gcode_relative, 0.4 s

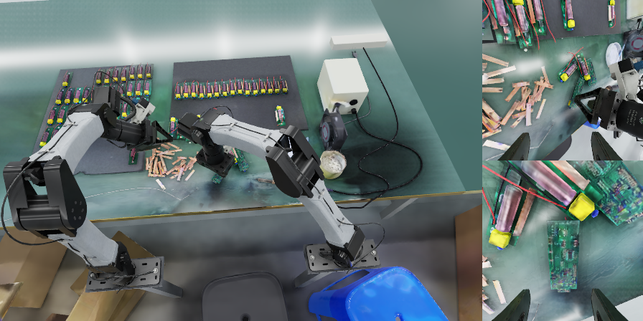R 290 34 52, 0 -2 -100, -60 -80 1, 57. L 349 189 152, 17 -67 -73, -15 -75 65, 58. Camera -134 -18 870, 48 -3 -87, -8 -100 -1

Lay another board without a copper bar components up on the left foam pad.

T1 G91 G1 X-0.8 Y0.0 Z-18.8 A0.0 B0.0 C0.0 S57.9
T2 G91 G1 X0.0 Y0.0 Z0.0 A0.0 B0.0 C0.0 S58.4
